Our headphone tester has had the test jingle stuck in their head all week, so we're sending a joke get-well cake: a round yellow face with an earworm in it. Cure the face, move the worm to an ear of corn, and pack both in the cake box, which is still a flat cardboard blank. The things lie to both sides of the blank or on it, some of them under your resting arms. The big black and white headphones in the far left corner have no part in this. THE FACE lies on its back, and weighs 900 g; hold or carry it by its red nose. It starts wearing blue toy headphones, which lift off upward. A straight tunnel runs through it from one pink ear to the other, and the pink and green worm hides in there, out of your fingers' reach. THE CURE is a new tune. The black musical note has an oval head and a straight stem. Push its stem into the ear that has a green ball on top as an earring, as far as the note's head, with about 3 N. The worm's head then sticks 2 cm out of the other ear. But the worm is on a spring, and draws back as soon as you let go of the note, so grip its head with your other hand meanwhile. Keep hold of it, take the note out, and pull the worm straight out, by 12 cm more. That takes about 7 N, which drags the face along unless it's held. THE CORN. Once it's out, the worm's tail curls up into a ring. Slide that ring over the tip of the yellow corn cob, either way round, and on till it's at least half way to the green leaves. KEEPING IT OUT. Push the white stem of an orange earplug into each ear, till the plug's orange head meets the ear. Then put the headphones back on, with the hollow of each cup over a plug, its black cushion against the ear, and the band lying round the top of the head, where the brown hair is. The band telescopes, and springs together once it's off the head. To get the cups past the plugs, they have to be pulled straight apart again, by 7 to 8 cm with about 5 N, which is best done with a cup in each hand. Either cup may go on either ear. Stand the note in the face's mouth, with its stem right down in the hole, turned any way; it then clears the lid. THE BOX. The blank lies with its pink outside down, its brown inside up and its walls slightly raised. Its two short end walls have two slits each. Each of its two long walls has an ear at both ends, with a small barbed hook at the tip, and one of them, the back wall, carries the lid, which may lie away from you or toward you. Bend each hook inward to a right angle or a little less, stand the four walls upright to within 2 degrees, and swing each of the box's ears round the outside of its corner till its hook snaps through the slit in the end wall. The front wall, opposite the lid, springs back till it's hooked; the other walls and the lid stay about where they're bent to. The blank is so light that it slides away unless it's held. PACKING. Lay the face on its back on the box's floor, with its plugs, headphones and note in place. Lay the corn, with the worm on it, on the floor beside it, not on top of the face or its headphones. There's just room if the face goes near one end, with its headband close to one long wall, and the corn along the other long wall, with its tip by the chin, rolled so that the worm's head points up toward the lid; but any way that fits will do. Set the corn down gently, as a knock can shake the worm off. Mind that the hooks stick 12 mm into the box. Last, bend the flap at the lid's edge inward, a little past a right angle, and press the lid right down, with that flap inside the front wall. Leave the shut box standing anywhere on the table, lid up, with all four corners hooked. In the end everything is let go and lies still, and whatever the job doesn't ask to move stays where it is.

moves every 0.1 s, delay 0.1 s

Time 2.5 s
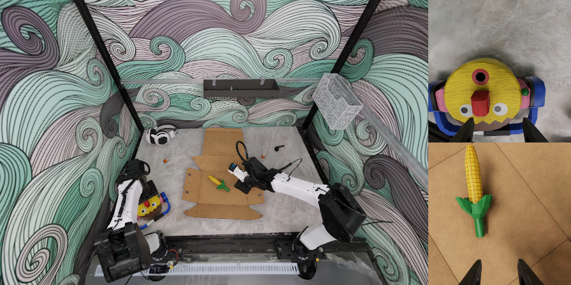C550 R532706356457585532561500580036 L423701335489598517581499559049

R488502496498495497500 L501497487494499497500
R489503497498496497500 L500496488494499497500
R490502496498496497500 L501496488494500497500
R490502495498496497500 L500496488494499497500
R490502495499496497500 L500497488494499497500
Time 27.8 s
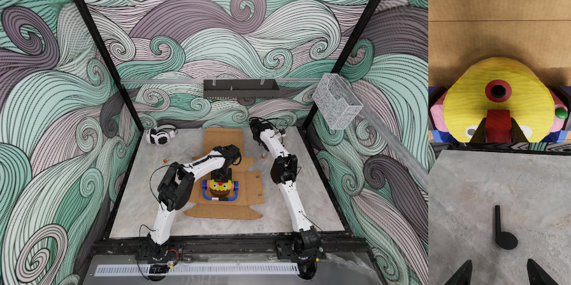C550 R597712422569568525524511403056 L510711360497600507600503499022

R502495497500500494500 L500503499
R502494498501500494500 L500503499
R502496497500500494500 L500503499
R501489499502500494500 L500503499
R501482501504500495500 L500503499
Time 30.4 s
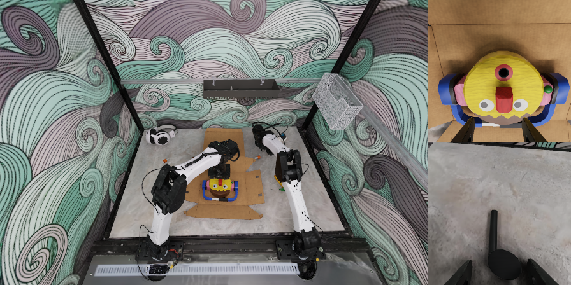C550 R604722424571564528528509405056 L506700359500600509600500498048

R503501498 L469508482497500502487
R503501498 L474511482497501502492
R503501498 L479509487
R503501498 L483510490
R503501498 L483512490
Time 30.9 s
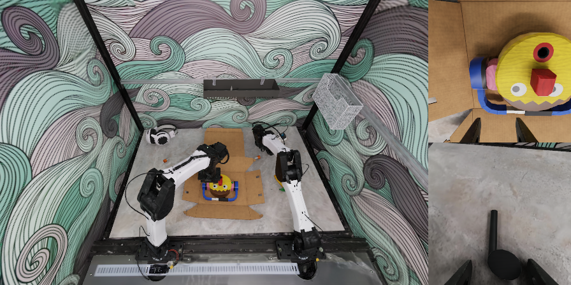C550 R604722424571564528528509405056 L495700354498600507600502499035

R503501498 L487510492
R503501498 L490509493
R503501498 L491509493
R502501498 L490510491
R502501497 L489510491
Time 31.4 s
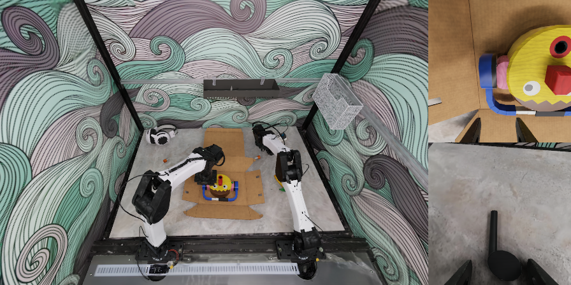C550 R604722424571564528528510405056 L492702352499600507600501498035

R502501497 L489510492
R502501497 L489509492
R502501497 L491508493
R502501497 L494506494
R502501498 L496506494
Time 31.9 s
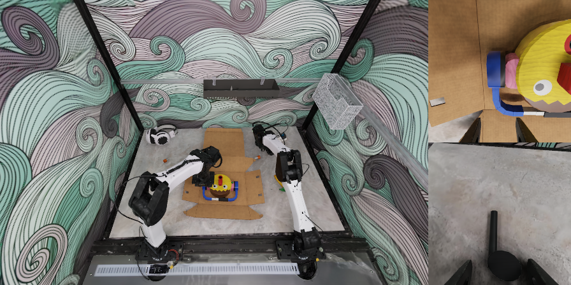C550 R604722424571564528528510405056 L489704351499600507600501498035

R502501498 L496506494
R502501498 L495506494
R501501498 L495506493
R501501498 L495506493
R501501498 L495506493
R501501498 L495506493
R501501498 L495506493
R501501498 L496504494
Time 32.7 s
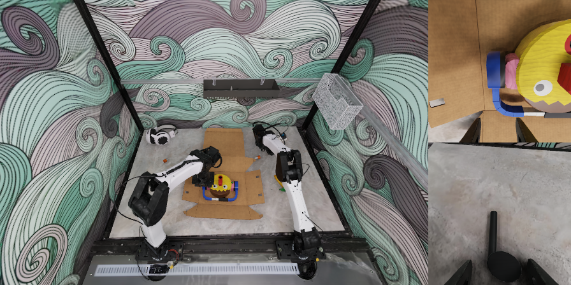C550 R604722424571564528528510405056 L489704351499600507600501498035

R501501498 L498502497
hold
hold
L499511500
L499521500
L499520500
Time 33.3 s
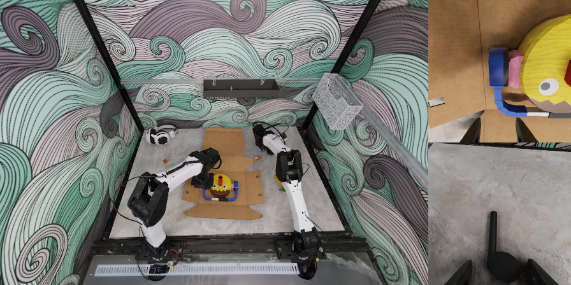C550 R604722424571564528528510405056 L488706350498600506600502498035

L500521503
L502520505
L501523504
L500523503
L500522502
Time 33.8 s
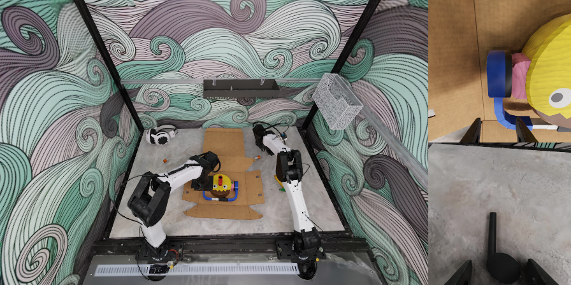C550 R605722424572564527528510404056 L488712350500600508600500498035

L500521502
L500519501
L499518501
L499519501
L498519500
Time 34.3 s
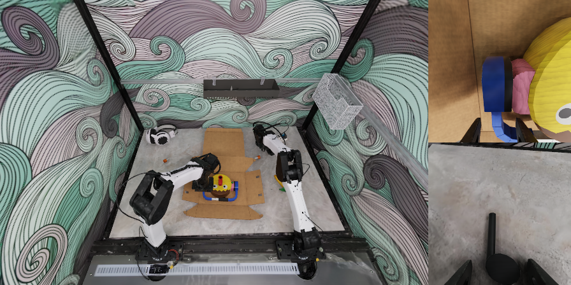C550 R605722424572564527527510404056 L488716351500600508600500498035

L498516500
L498513499
L498511499
L498511499
L498511498497500502500
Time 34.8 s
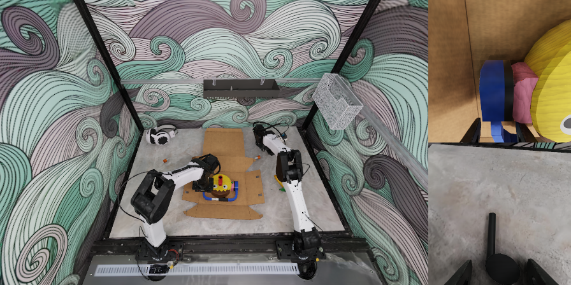C550 R605722423572564527527510404056 L489717351500600509600500498035

L497511498497500502500
L497511498497500502500
L498511498497500502500
L498511497497500502500
L498511497497500502500
L498511497497500502500
L498510497497500502500
L498510497497500502500
L498509498497500502500
L499508498
L499507498
